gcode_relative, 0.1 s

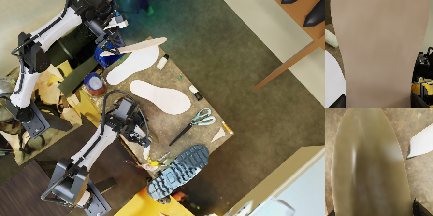R 368 -146 39, 32 -27 -91, -95 -13 -30, 78. L 503 147 165, 16 -92 -37, -58 -39 71, 73. Camera 363 -300 1165, 12 14 -98, 77 -63 0

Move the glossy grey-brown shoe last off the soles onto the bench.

T1 G91 G1 X0.3 Y0.4 Z-0.6 A0.0 B0.0 C0.0 S36.9
T2 G91 G1 X0.0 Y0.0 Z0.0 A0.0 B0.0 C0.0 S32.0
